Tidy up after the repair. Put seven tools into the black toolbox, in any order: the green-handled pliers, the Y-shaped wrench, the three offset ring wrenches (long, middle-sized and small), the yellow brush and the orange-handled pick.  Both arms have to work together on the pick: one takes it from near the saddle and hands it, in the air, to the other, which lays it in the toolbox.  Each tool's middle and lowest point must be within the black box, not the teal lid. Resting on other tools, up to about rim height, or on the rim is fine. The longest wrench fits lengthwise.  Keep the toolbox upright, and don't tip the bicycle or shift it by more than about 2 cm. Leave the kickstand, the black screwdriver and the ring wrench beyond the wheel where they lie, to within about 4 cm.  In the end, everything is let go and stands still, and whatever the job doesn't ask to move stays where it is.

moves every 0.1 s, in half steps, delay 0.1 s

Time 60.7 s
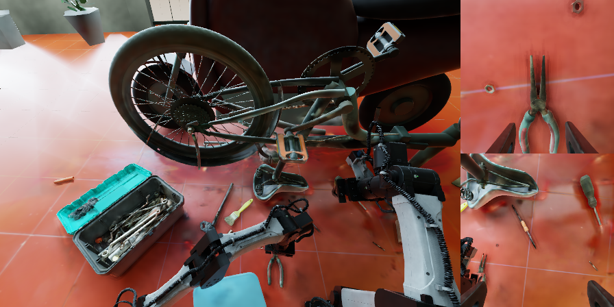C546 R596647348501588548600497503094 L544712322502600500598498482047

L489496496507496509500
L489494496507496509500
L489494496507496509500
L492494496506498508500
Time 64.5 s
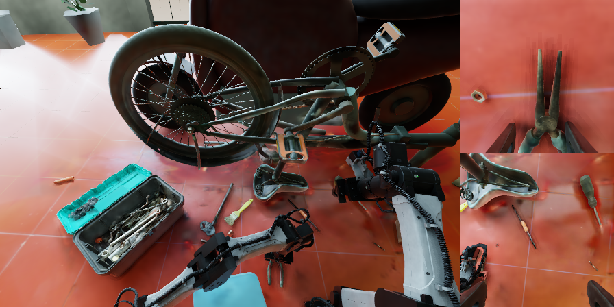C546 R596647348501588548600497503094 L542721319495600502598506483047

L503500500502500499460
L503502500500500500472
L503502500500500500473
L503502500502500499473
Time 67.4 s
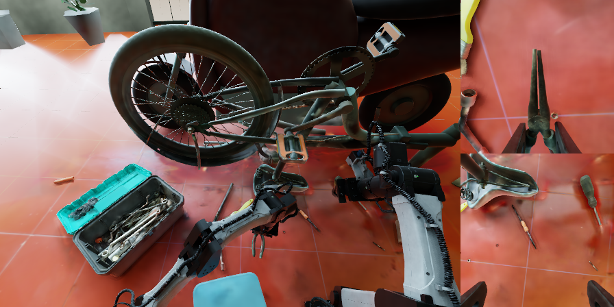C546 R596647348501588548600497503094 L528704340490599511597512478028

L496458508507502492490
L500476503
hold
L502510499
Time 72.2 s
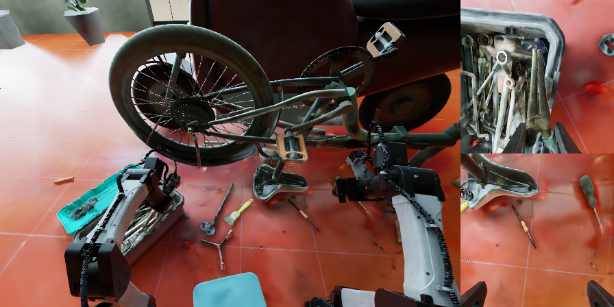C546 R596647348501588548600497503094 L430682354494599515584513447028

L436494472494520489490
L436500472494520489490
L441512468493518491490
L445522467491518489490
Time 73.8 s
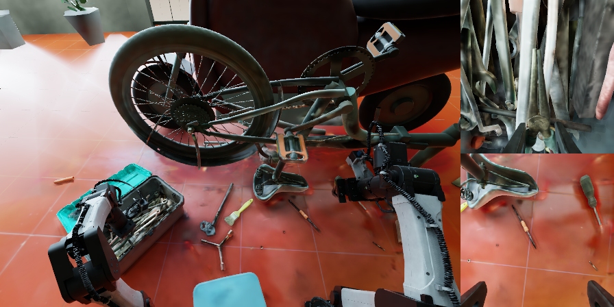C546 R596647348501588548600497503094 L398704340497600501578503437028

L509524495504502492490
L513524497504502492490
L515524496503500490490
L513524494501500492490
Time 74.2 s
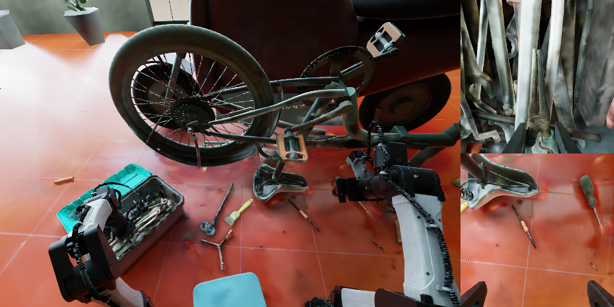C546 R596647348501588548600497503094 L397706339497600501578503437028

L514526492500500490490
L515526493500500490490
L515524493500500490490
L515524493500500490517
L515524493500500490517
L514524492500500490515
L515516490500500490500
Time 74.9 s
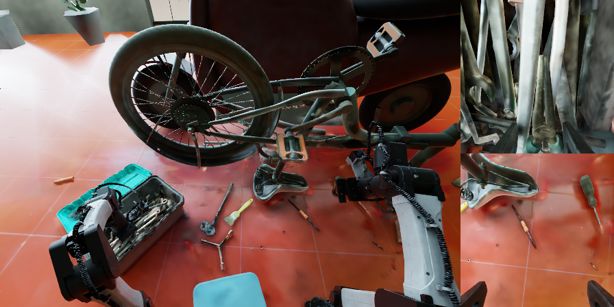C546 R596647348501588548600497503094 L397708340496600503578505437043

L517514489498500488500
L517508489497500490500
L515504490497502493500
L513502490497502493500
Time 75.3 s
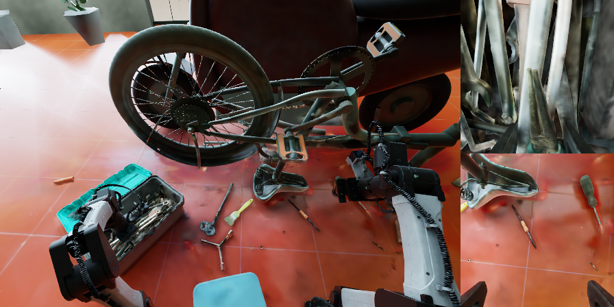C546 R596647348501588548600497503094 L397709340499600504578504437043

L510500490496500495500
L510500490496500495500
L510500490
L510500490
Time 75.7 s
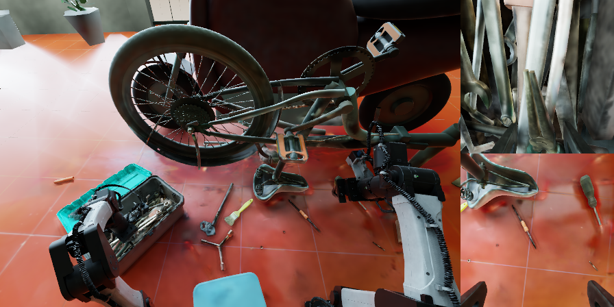C546 R596647348501588548600497503094 L398709340500600504578503437043

L508500491
L508500491
L508500491
L507500489
L505500491
L504500492
L502500493
L502500493
L502500493
L502500493
L502500493
L502500493
L502500493
L502500493
L503472498
L506444501
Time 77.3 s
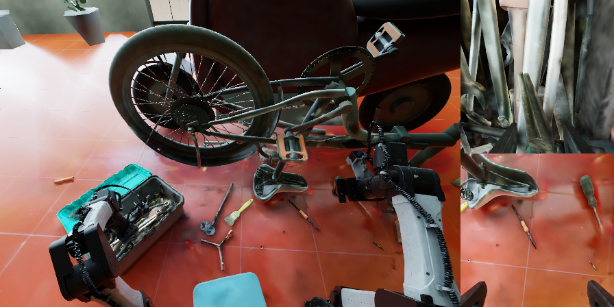C546 R596647348501588548600497503094 L399709339501600502578500437043

L515412519503502500500
L519388543512502503500
L527382573523504507500
L533384586532502511500
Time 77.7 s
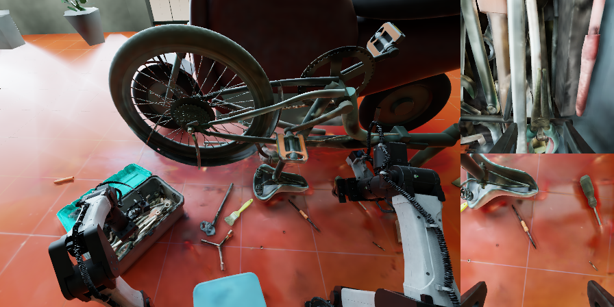C546 R596647348501588548600497503094 L404699338506600495576492435043

L540400586536500513500
L545412582538500513500
L551426574540498512500
L557432575543498512500
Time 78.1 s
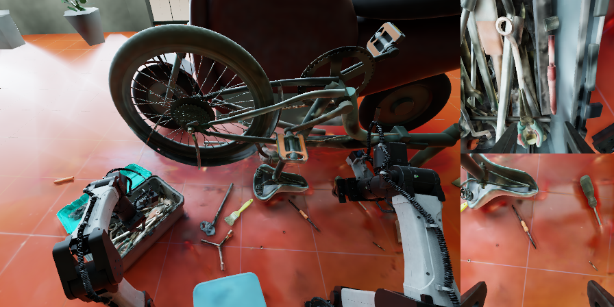C546 R596647348501588548600497503094 L414691342506600497573494432043

L561440574544496511500
L566448570544496511500
L567460564543494509500
L568470563542494508500
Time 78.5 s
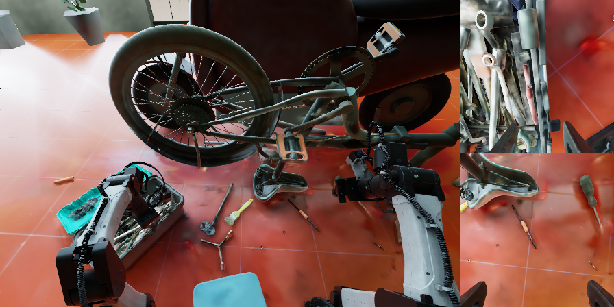C546 R596647348501588548600497503094 L428687342505600501571497430043

L567476572545494508506
L566476580547494508506
L569478586549494507505
L571480589549492504500
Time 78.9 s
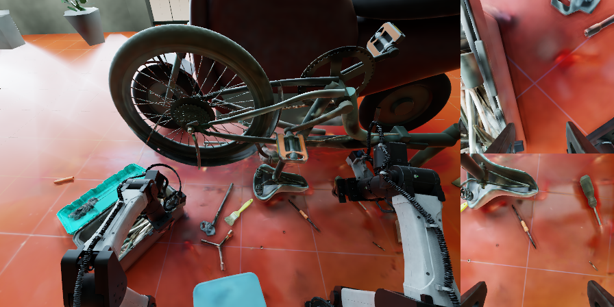C546 R596647348501588548600497503094 L441689340504600500569497428049

L574482592551492503500
L578486594550492501500
L581490599548492500500
L587496602546492497500
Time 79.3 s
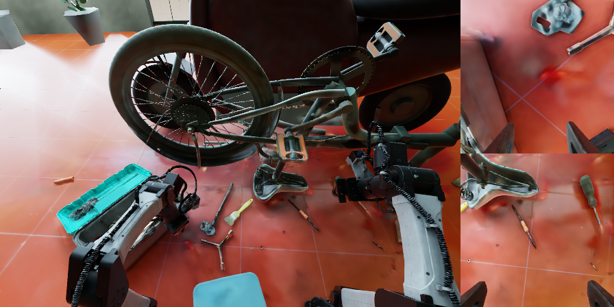C546 R596647348501588548600497503094 L453691339501600503568501427050

L589504605542492495500
L592508608541494493500
L595506613541494490506
L602500621544494488506
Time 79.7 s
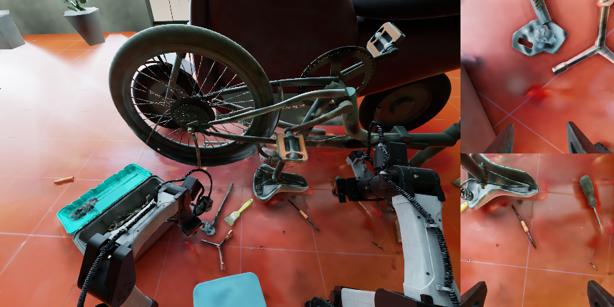C546 R596647348501588548600497503094 L463698340499600499567500426053

L582484619546494487500
L586484621547494485500
L592486621544496485500
L607498624542498485500
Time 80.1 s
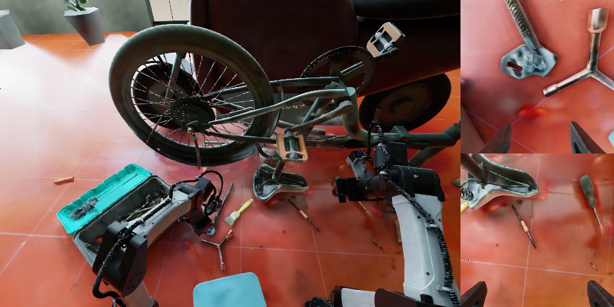C546 R596647348501588548600497503094 L473702344499600500567500426055

L591492617542498485500
L591492614540496483500
L597492615538496480500
L590486613539498482500
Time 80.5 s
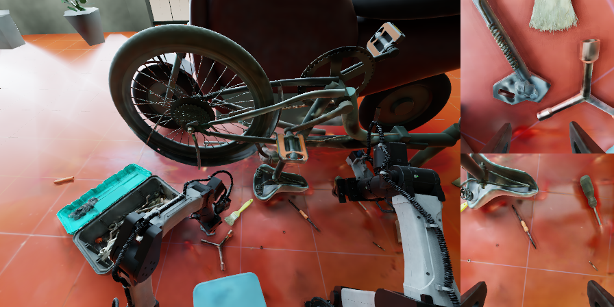C546 R596647348501588548600497503094 L481706349499600500567500426055

L595496609535500480500
L579488598535498480500
L590490603537498478500
L593492600534500478500
